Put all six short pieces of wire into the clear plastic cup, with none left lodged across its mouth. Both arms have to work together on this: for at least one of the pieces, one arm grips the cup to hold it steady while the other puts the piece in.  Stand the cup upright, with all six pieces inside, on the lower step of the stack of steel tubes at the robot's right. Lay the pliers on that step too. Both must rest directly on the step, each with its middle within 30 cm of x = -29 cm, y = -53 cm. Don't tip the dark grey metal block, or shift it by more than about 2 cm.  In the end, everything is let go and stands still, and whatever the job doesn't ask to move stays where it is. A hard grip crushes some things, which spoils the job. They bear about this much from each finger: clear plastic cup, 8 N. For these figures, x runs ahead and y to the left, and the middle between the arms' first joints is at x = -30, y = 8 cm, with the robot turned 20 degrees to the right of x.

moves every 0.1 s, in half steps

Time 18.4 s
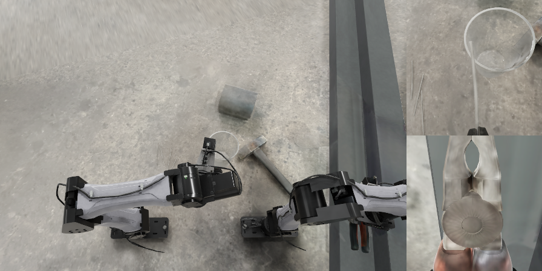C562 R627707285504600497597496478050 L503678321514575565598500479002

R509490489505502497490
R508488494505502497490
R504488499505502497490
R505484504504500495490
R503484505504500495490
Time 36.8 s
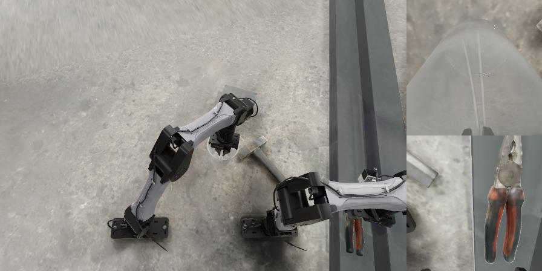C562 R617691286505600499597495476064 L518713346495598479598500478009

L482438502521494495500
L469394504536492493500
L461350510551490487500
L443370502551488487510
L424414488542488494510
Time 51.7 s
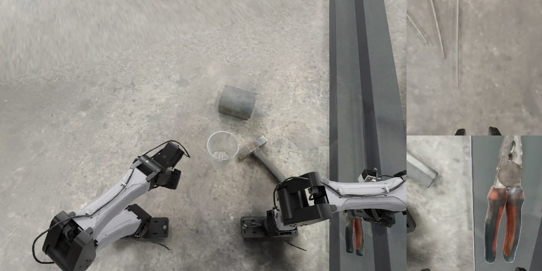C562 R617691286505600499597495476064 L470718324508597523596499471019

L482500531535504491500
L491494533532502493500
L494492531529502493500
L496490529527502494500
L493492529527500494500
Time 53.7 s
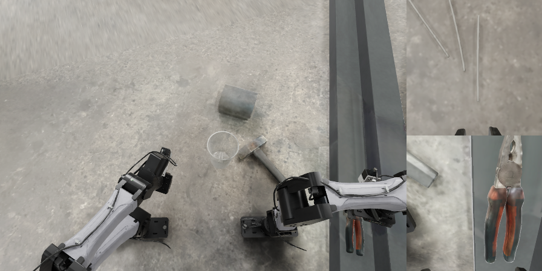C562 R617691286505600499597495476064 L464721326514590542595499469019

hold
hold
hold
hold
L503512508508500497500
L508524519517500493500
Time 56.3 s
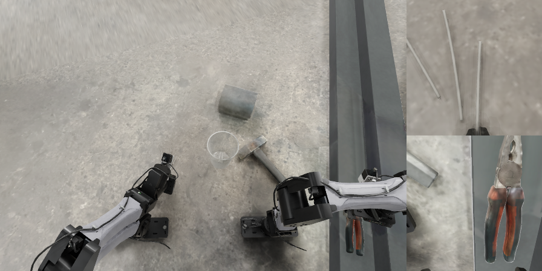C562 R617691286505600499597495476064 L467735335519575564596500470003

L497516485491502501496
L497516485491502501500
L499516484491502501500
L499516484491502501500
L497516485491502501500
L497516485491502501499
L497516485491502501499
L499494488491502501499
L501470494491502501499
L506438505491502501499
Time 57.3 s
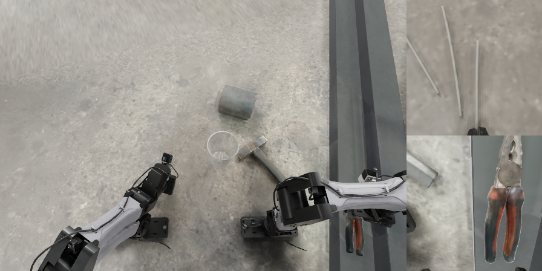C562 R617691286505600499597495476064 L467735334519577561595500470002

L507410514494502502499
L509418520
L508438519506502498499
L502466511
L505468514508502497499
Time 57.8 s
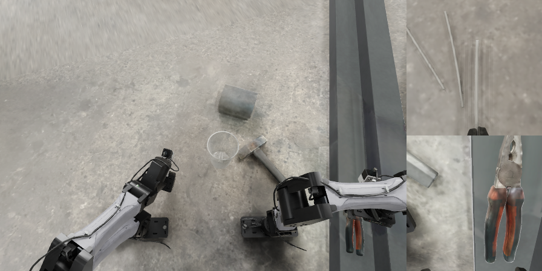C562 R617691286505600499597495476064 L467729333517581556595500470002

L509460520512502497499
L511458524514502495499
L511460524514502495499
L508472519512500497499
L502486511506500498499
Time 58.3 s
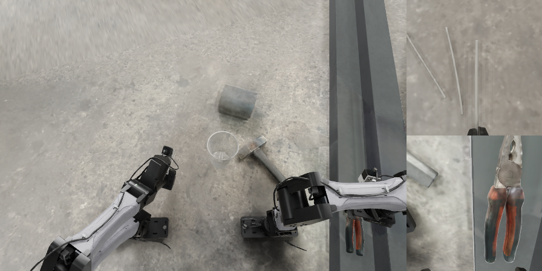C562 R617691286505600499597495476064 L468725335519579558595500469002

L501492509
L502492506
L502494506
L501496504
L502498503
L502498503
L502498503
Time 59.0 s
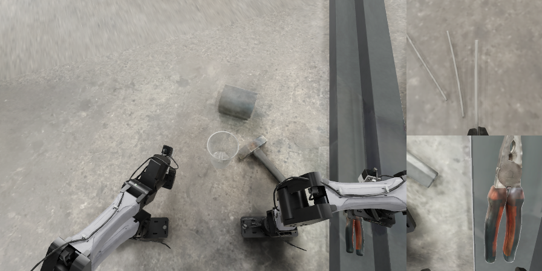C562 R617691286505600499597495476064 L468724336519578559595500469002

hold
hold
hold
hold
hold
L509472496489498502499
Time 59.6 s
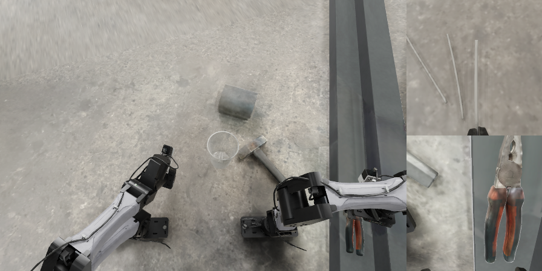C562 R617691286505600499597495476064 L468724336520578560595500469002

L520442491480496506499
L529412483466492511499
L525412466452488518499
L510420450441484523499
L500426440435482529499
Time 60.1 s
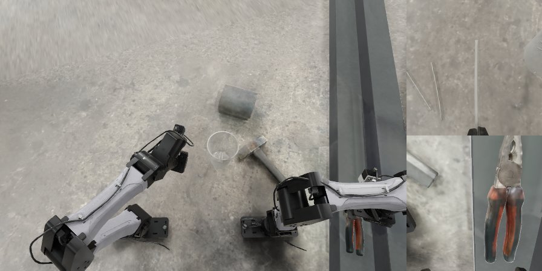C562 R617691286505600499597495476064 L480699340520585548595495470002

L501430434434482530499
L509430431431482530499
L519456436436484527499
L527478440442484525499
L527496443448486523499
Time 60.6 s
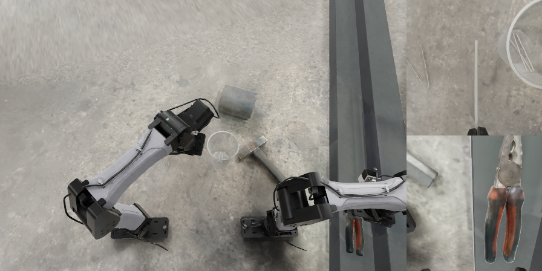C562 R617691286505600499597495476064 L493682339511596526597495478002

L536510456459486521499
L542520469466486518499
L546528476472486516499
L551534482474486515499
L553536489478488515499
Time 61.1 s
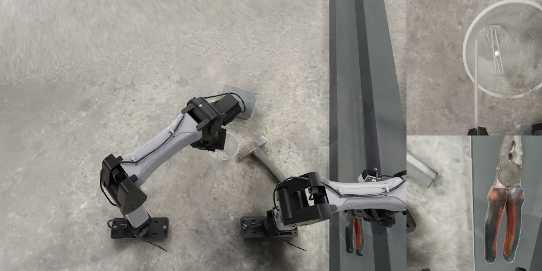C562 R617691286505600499597495476064 L508683341507598516598496483002

L552536491480488513499
L540554492474490515499
L528570491466492518499
L518580490462492519499
L503590486456494518499
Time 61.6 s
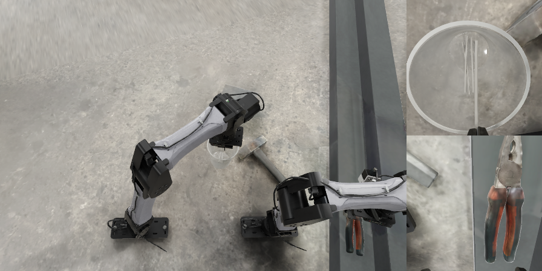C562 R617691286505600499597495476064 L521693345505600507599496486002

L487594485454496517499
L476576482458496516499
L476574482460498515499
L479572480459502514499
L481564479462502511499
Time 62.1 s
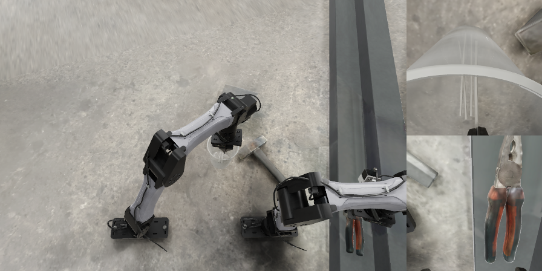C562 R617691286505600499597495476064 L521707347501599489599497490002

L479558480465502512499
L478536474471502510499
L479520473478504510499
L478510471481502511514
L478510471481502511508
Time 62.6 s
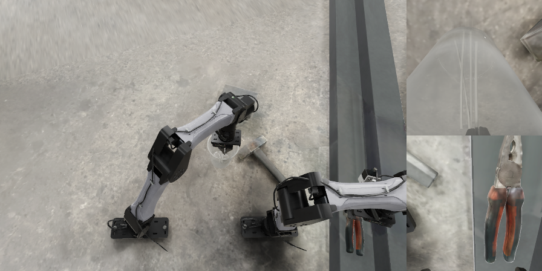C562 R617691286505600499597495476064 L522711348502599483599496489008

L475512471482502512505
L474514469480502513500
L473512470483500514500
L475506474485500513500
L479500480490500510500
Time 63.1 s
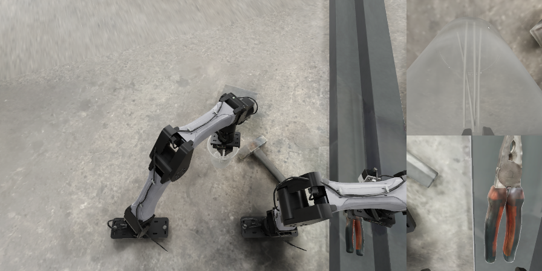C562 R617691286505600499597495476064 L520713346498597477599499489009

L484500487493500507500
L491500494
L491480501510500500500
L490460507521500498500
L483430511535500495500
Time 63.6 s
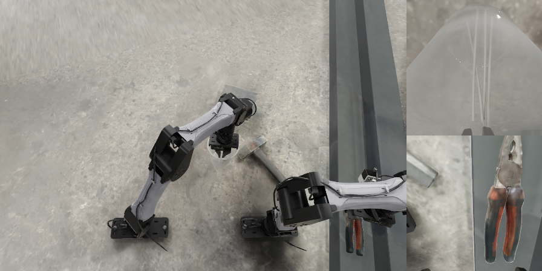C562 R617691286505600499597495476064 L518712344496597475599502488009

L479400519549500491500
L456386520555500489505
L437390518555500489505
L424438508550500492500
L422480507549500494500
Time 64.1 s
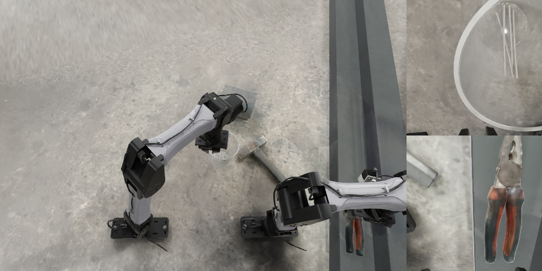C562 R617691286505600499597495476064 L508697342499600494599500488014

L430506511548500492500
L443516519553500489500
L451518524558502485500
L455516526559502484500
L456516528561502483500
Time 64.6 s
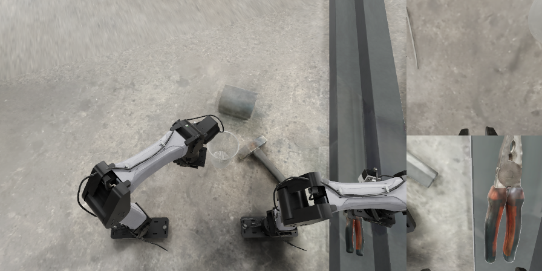C562 R617691286505600499597495476064 L488706333498599511599503486014

L456516532562500485500
L458516531561500483500
L458514531562500485500
L455514530562500485500
L460508530559498484500
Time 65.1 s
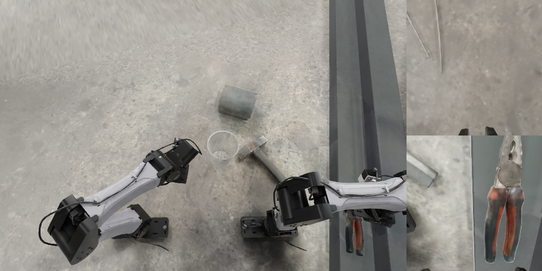C562 R617691286505600499597495476064 L475715328502595532599503485014

L465504534555498485500
L476496536551498487500
L480492535547498487500
L485488535544498490500
L493482536538496489500
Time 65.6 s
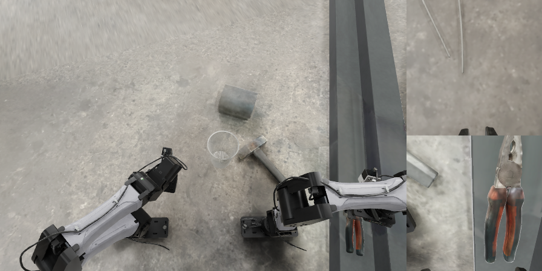C562 R617691286505600499597495476064 L467721326506588546599502484014

L496482537535496491500
L498482536532496490500
L495484532532496490500
L495482532532496490500
L497482531532496490500
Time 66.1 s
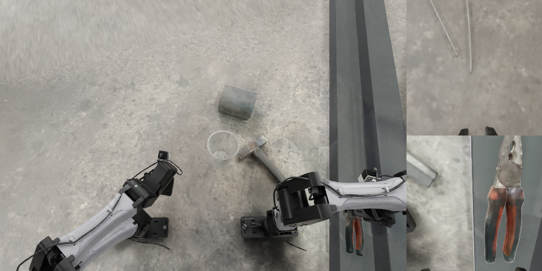C562 R617691286505600499597495476064 L464723326507586551599501483014

L495482532532496490500
L500478532530494491500
L504474534526494492500
L507472536524494493500
L509474535524494493500
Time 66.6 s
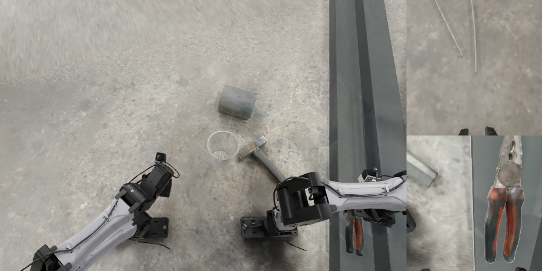C562 R617691286505600499597495476064 L463723326508584554599501484014

L509474535524496493500
L509474535523496492500
L509476530520496491500
L511480524517498493500
L508484519513498494500
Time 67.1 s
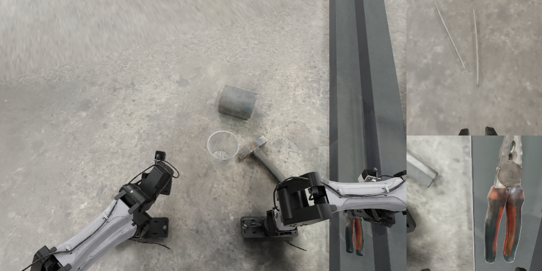C562 R617691286505600499597495476064 L463721328508580560599501485014

L508490512508498494500
L504494507
L504498502
hold
hold
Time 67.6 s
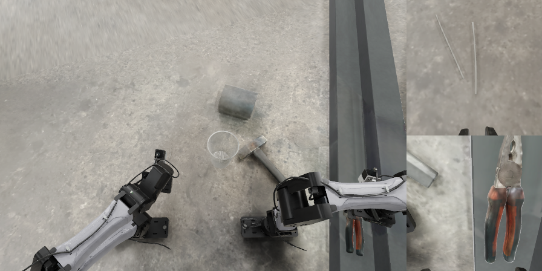C562 R617691286505600499597495476064 L464720330509577563599500486014

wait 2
L503514515502500499500
L505528533504500499500
L510536547507502500500
L517534554508506497500
L527520554513508494500
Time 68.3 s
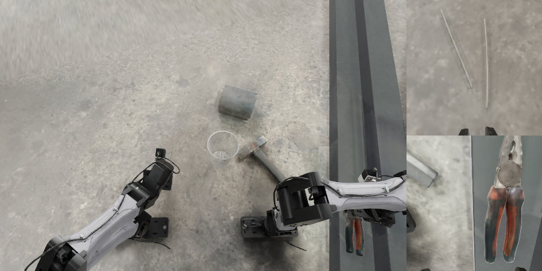C562 R617691286505600499597495476064 L462727334505577563599503490014

L530510555515510490500
L531510542515510490500
L525514529510510490500
L521516517509510492500
L519514514507508493500
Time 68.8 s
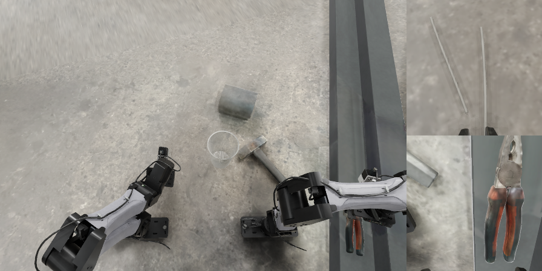C562 R617691286505600499597495476064 L463733340506575566599502488014

L517516510505506494500
L516518509503506493500
L516520506503506493500
L514522503501506494500
L511520498498506497500
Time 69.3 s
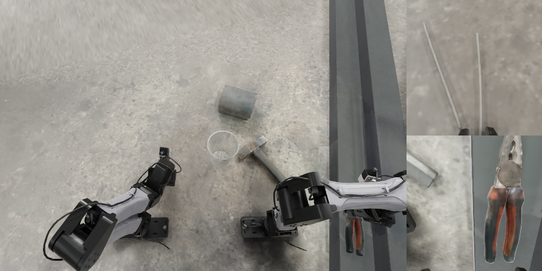C562 R617691286505600499597495476064 L465735343508571570599501488014

L506520491494506499500
L503520486491506501493
L502520484491506501493
L502520484489506502500
L503520483488506501500
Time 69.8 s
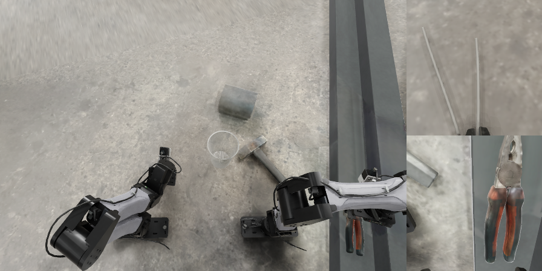C562 R617691286505600499597495476064 L465735343508570571599500488004

L503520483489506502500
L502520484489506502500
L500520483489506502496
L502516484491504501500
L502516484490504500500
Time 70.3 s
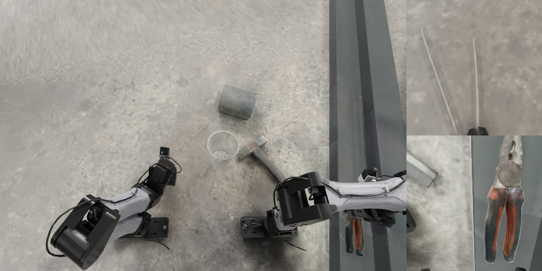C562 R617691286505600499597495476064 L465735343509570571599500487002

L502518484490504500500
L499518484491504501500
L502516484491504501499
L502516484491504501499
L500494490491504501499
L501472497491502501499
L503440505491504501499
L502412518494502502499
L501420523
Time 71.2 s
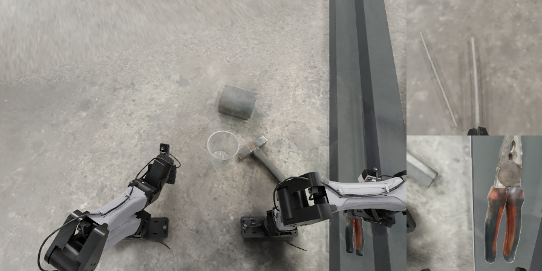C562 R617691286505600499597495476064 L466729343511574567599498485002

L500448517
L496478505
L498476511507498503499
L501468519510496500499
L503464522513496498499
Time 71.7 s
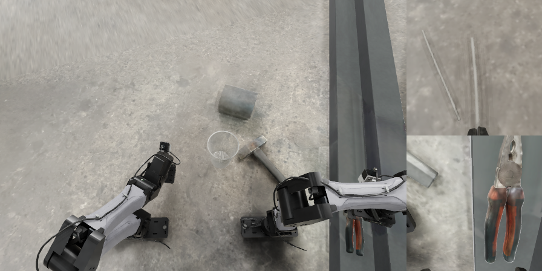C562 R617691286505600499597495476064 L466729342510577563599500484002

L504464524513496498499
L503468522513496498499
L500480514509496499499
L497488509506496501499
L498492508
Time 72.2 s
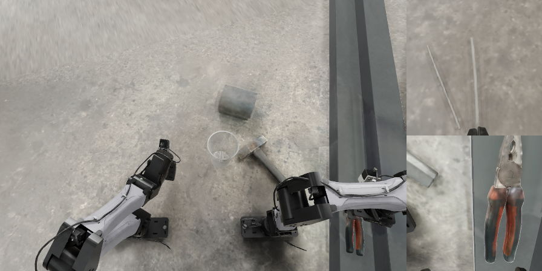C562 R617691286505600499597495476064 L466725344511574566599499485002

L499494506
L501496504
hold
hold
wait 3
L513474491491504501499
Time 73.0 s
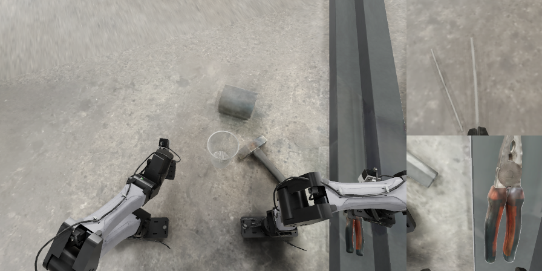C562 R617691286505600499597495476064 L466724345509574567599500486002

L524450482479506502499
L521454478479504502499
L515464461470504506499
L508480441457504512499
L513468438453506513499
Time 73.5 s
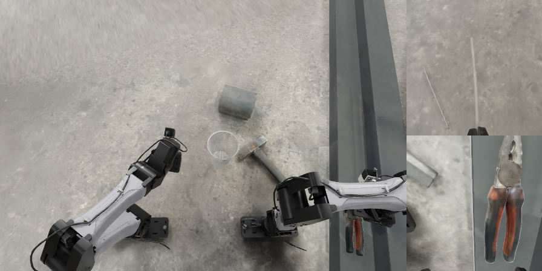C562 R617691286505600499597495476064 L473708345513577563598499482002

L516462438451506514499
L513468431447506514499
L510472426445506515499
L513470423445506515499
L512466422444506517499
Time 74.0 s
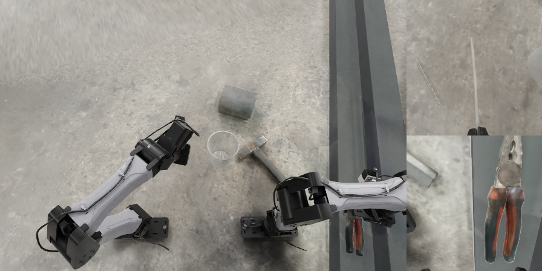C562 R617691286505600499597495476064 L481692342512587547597499477002

L513466423444506517499
L522472429445506518499
L530478434445508518499
L535482438447508519499
L541498450454506517499
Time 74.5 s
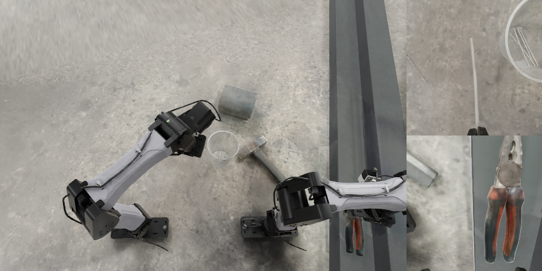C562 R617691286505600499597495476064 L492680339510595529596499471002

L548512460458506516499
L550522471461506517499
L553532481465506516499
L553536486470504513499
L553538489473504514499
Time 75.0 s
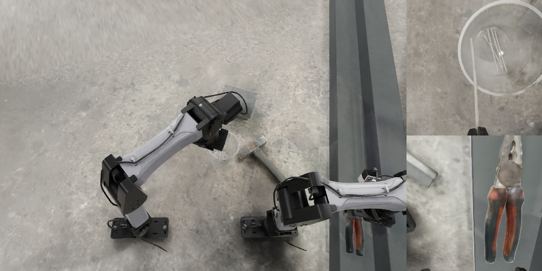C562 R617691286505600499597495476064 L508682342507598519594499466002

L544554490468504514499
L536570493465504516499
L525580490462502519499
L510590486459502518499
L496594483456500518499
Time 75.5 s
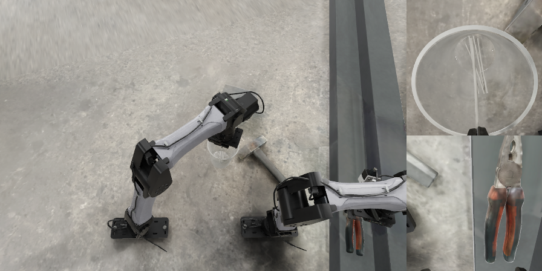C562 R617691286505600499597495476064 L519693346503600508593500464002

L488584479458502516499
L484584484458500516499
L485584486458502516499
L486572483461502514499
L484562480463502513499
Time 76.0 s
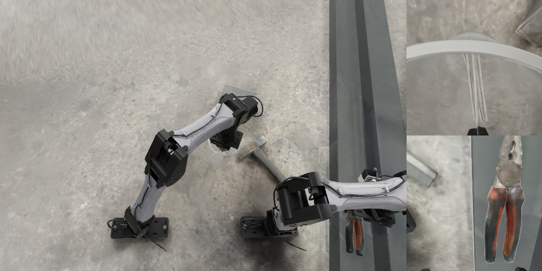C562 R617691286505600499597495476064 L520708349496600493593501464002

L480540475471502510499
L479522473474500508499
L478512471478500507514
L478512471478500507508
L477512470480500509505
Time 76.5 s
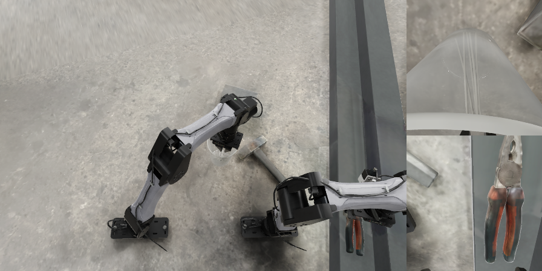C562 R617691286505600499597495476064 L521710349496599490593500464011

L477512470480500509500
L476512472480500509500
L478512474482500510500
L482508481487500509500
R489496527501504502490 L488502486492500506500
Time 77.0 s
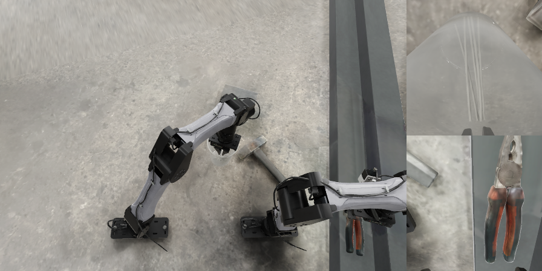C562 R617691286505600499597495476062 L518712346493598482593500464009

R479494555501508502490 L492500491
R478494556501508502494 L496498498
R468490560502516503500 L497482499506494498500
R462486562501522504500 L494464499514490495500
R458484577501522504500 L493448500520486494500
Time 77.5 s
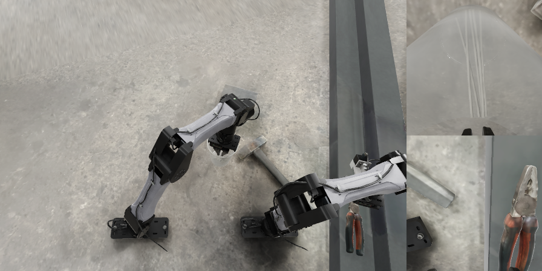C562 R613691300503600499597497475055 L517712345492598481594500465009

R468484553501520502500 L493448500520488494500
R469482547504524499500 L496432508528484491500
R464482554506526498500 L494424509534482489500
R455480572507524496500 L491414508539478490500
R465480552505520497500 L497428509535484491500
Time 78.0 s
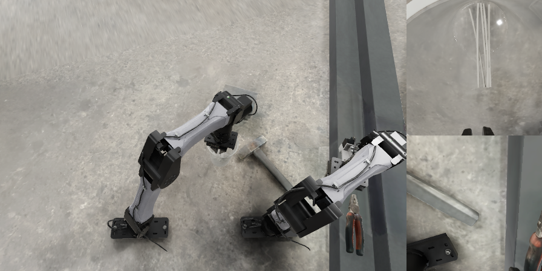C562 R607691312502600500595498470055 L515703344497599488596500472009

R463478545508524497500 L492438510538482491510
R457476546509526496500 L482450510539480493510
R443476563512524497500 L475448510545478491506
R457478546512520497500 L488450518541484489500
R453478541512524499500 L485466520544482487500
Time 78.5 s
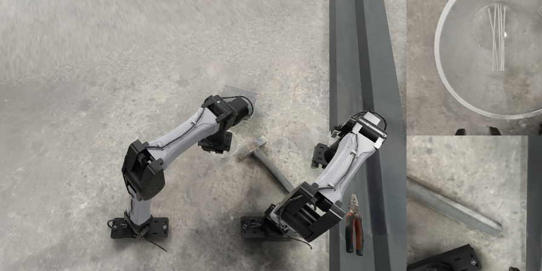C562 R598689322504600502593497464055 L510695341498600501598502480019

R444478543513524501500 L476490521544480487500
R429478555515522504500 L462504516548478489500
R445478540512522504500 L484490526546482486500
R443480534512524507500 L488488532549482484500
R433482533513524508500 L482496534552480484500
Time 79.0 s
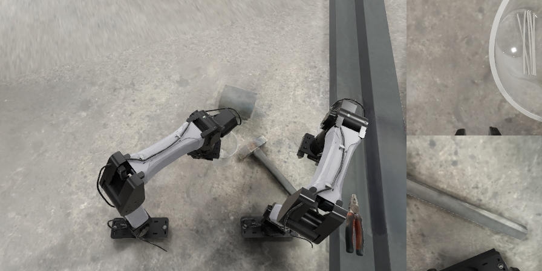C562 R587688331504600505589499455055 L500699339497599515599505490019

R415482538511524509500 L469508529553478486500
R436482527511522509500 L482494531548482485500
R435484522510524510500 L485490535549482484500
R429484519508524512500 L483496536552480484500
R409484523506522513500 L467506527554478487500
